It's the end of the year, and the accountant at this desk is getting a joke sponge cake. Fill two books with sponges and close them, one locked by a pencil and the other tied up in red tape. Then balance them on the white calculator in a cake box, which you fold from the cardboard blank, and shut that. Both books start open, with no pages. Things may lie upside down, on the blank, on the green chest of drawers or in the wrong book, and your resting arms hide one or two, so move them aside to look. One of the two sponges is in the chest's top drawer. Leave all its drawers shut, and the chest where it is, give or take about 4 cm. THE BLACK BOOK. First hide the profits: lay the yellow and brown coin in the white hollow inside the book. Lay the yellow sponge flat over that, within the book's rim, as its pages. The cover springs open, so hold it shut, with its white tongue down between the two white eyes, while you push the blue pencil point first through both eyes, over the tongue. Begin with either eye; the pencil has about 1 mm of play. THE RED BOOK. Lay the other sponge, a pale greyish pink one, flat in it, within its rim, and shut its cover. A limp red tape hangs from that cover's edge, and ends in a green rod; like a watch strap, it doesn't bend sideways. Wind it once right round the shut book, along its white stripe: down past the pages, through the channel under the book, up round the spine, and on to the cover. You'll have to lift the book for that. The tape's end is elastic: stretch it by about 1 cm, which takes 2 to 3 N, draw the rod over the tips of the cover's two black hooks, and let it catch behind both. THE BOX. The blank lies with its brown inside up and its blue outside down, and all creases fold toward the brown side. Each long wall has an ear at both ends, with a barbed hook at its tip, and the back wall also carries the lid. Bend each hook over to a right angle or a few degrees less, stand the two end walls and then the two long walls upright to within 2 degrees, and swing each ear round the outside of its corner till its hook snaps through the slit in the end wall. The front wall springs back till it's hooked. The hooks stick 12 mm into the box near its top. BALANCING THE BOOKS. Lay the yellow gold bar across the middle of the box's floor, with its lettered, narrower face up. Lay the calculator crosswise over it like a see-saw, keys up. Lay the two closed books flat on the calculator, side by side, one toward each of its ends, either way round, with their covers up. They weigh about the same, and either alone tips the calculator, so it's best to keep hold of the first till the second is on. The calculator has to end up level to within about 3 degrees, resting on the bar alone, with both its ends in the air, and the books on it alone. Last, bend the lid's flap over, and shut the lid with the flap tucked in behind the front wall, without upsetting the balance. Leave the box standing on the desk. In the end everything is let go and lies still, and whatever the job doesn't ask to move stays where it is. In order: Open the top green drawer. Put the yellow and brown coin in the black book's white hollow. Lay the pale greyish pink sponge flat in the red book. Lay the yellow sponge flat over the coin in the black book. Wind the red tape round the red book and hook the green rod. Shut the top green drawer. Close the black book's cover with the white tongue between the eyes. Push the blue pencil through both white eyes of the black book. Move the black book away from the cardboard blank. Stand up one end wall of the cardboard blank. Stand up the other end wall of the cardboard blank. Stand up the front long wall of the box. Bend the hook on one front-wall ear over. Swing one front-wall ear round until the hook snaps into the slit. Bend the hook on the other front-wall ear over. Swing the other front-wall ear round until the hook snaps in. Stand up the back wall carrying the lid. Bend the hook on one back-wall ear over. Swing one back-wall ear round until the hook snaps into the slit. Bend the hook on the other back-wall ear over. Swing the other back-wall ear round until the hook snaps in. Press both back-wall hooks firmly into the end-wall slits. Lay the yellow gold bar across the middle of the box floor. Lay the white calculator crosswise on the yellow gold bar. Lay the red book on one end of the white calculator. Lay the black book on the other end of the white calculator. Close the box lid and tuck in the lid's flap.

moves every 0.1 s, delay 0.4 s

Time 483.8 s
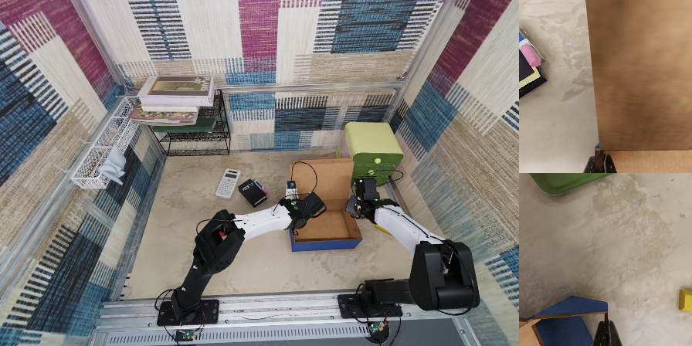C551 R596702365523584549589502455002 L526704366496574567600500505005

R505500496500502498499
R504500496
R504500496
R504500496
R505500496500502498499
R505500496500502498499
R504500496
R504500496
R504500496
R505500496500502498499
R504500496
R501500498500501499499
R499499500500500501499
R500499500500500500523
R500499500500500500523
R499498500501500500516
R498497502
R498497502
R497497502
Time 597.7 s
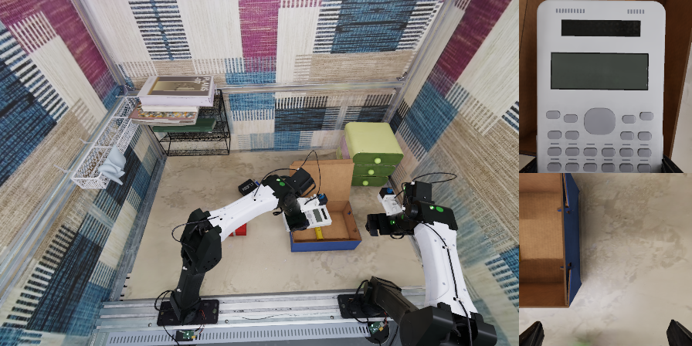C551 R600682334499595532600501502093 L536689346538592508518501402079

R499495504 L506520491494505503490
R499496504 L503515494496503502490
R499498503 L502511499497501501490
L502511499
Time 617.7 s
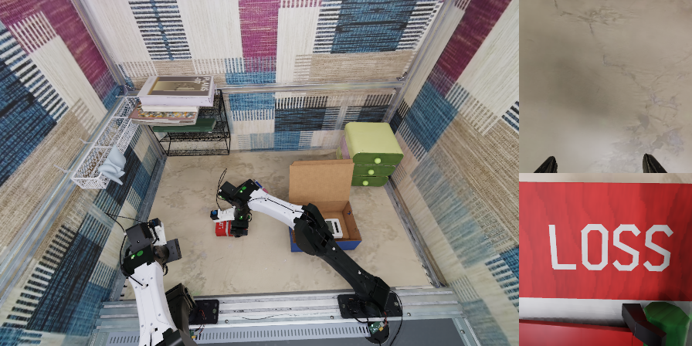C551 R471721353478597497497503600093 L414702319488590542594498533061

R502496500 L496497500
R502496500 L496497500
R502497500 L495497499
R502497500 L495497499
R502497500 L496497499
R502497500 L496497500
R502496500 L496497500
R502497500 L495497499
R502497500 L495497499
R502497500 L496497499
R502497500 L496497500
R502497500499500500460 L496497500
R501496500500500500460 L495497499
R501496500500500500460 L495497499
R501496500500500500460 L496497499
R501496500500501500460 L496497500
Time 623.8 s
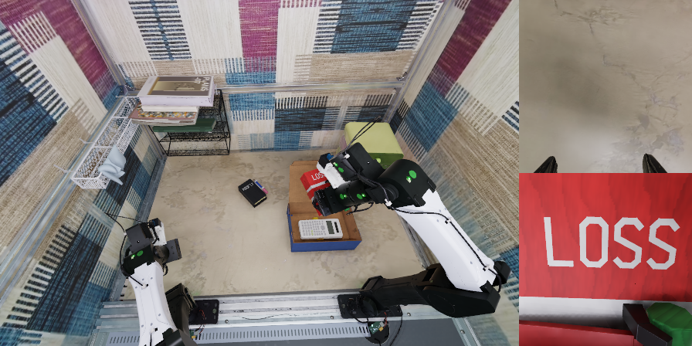C551 R546644338476589538592507539079 L414702319488590542594498533061

R497567515495521494490 L495497499
R497557514501519497490 L496497499
R496538514505515499490 L496497500
R494526515507512500490 L496497500
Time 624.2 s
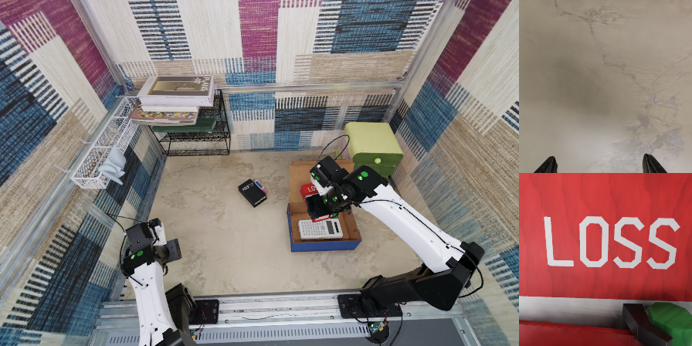C551 R547670342492597524597502523079 L414702319488590542594498533061

R494512515507508500490 L495497499
R496506514506506499490 L495497499
R497500510505503499490 L496497499
R497497507504502499490 L496497500
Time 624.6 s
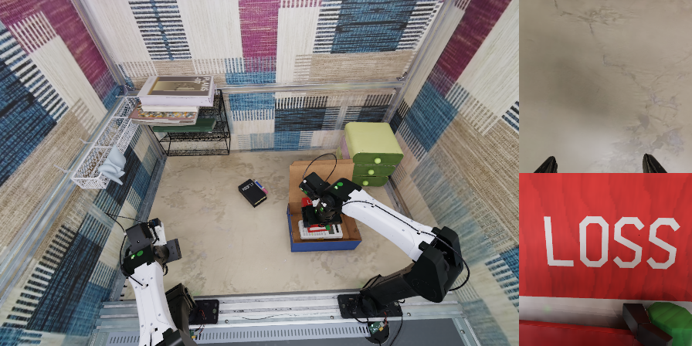C551 R548688342500598518600499508079 L414702319488590542594498533061

R498497506503501499490 L496497500
R499497506503501499490 L496497499
R499497506503502499490 L496497499
R499497506503502499490 L495497499
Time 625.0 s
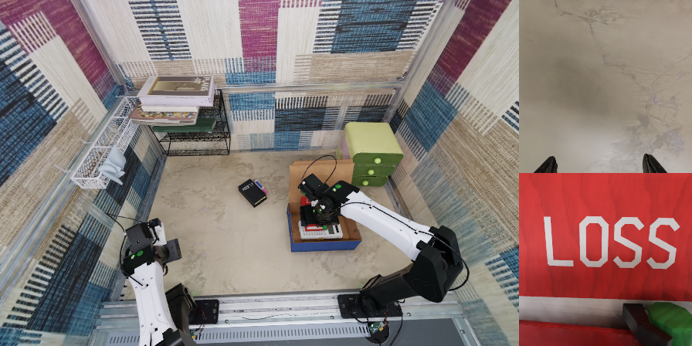C551 R546690344498598520600501504079 L414702319488590542594498533061

R499497506503502499490 L495497499
R499497506503502499490 L496497499
R499497506503502499490 L496497500
R499497506503501499490 L496497500
R499497506503501499490 L495497499
R499498506 L495497499
R498498505 L496497499
R498498505 L496497500
R498498505 L496497500
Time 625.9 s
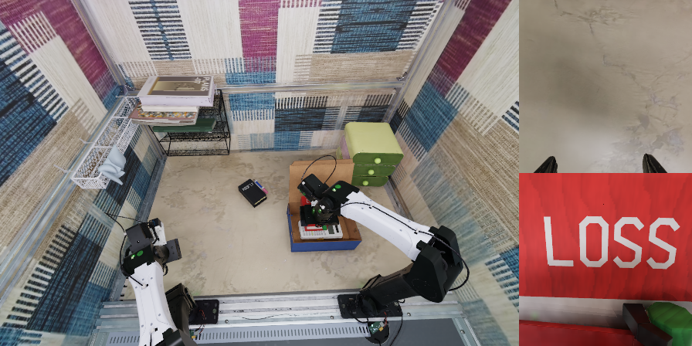C551 R546690344499598521600501503079 L414702319488590542594498533061

R499498505 L495497499
R499498505 L495497499
R498498505 L496497499
R499498505 L496497500
R499498505 L496497500
R499498505 L495497499
R496510504501499501490 L495497499
R494522503500498503490 L496497500
R494534501 L496497500
R497543498497498501490 L496497500
R497542499 L495497499
R496537501 L495497499
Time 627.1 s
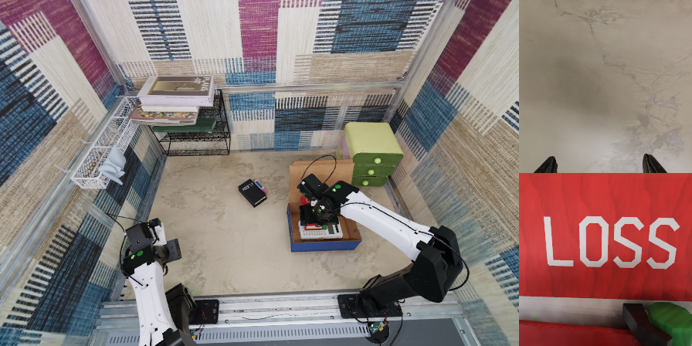C551 R546690345498597523600501503079 L414702319488590542594498533061

R496528502 L496497499
R497524502 L496497500
R497521502 L496497500
R499522499 L496497499
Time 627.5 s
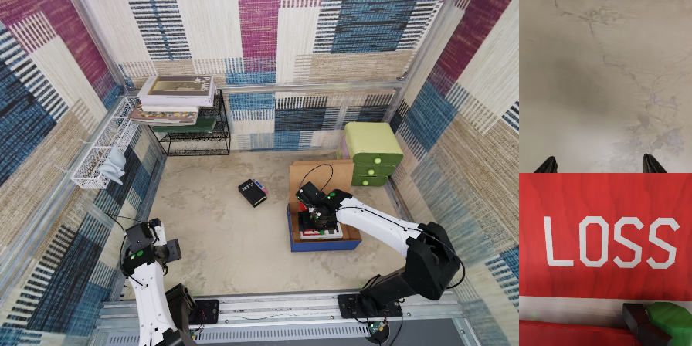C551 R546701344498598521600501503079 L414702319488590542594498533061

R500520498 L495497499
R500519498 L495497499
R501515498 L496497499
R501512497 L496497500
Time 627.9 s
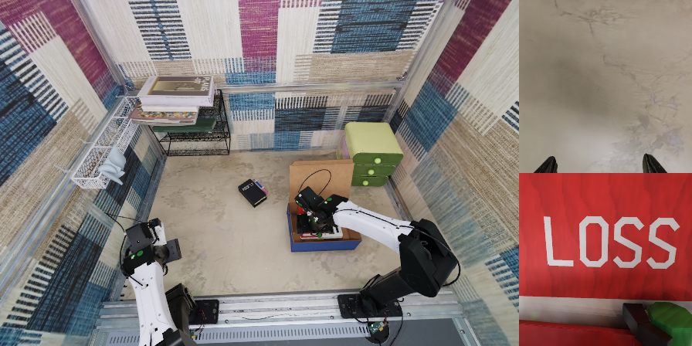C551 R545707344497597522600503504079 L414702319488590542594498533061

R502510497 L496497500
R503505498499499499490 L496497499
R504501499500500498490 L496497499
R504502498 L495497499
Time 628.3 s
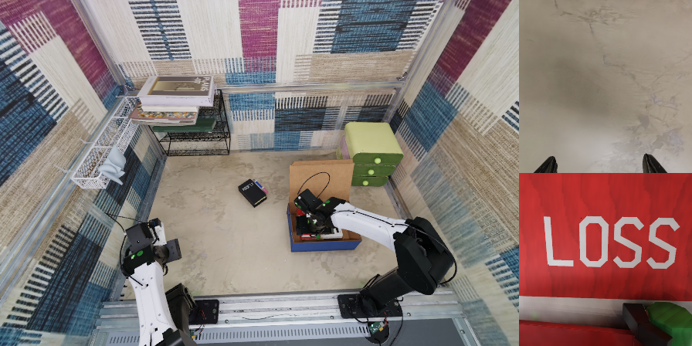C551 R545710345496597523600503504079 L414702319488590542594498533061

R504502498 L495497499
R504502498 L496497499
R503502498 L496497500
R503502498 L496497500
R503502498 L495497499
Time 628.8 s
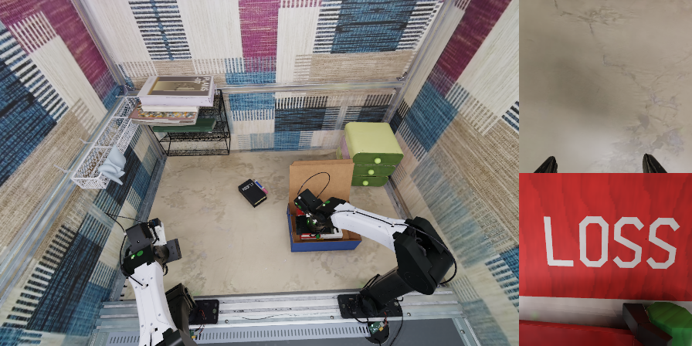C551 R544710345496597523600503504079 L414702319488590542594498533061

R503502498 L495497499
R503502498 L496497499
R503502498 L496497500
R502502498 L496497500
R502502498 L496497499
R502502498 L495497499
R502502498 L495497499
R503508497 L496497499
R503513496498499499490 L496497500
R503515496 L496497500
R502515498 L495497499
R501514499 L495497499
R501515499 L496497499
R500512500 L496497500
